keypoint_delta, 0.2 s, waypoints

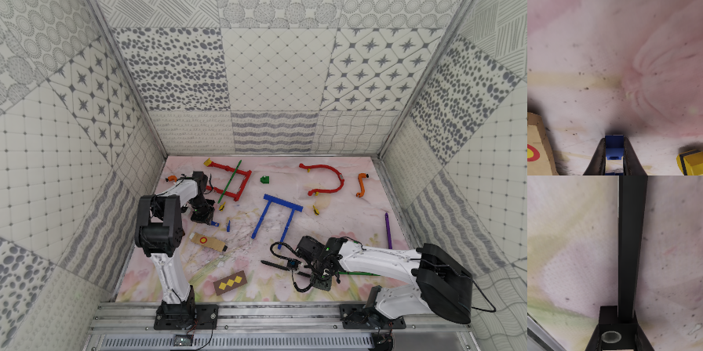R 199 862 228, 1 100 -1, 29 0 96, 27. L -227 862 460, 13 99 -4, 25 1 97, 16. Camera 881, 0 77 64, 100 0 0

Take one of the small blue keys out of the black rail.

R501500501506500524490500472 L500499501492500487500501518
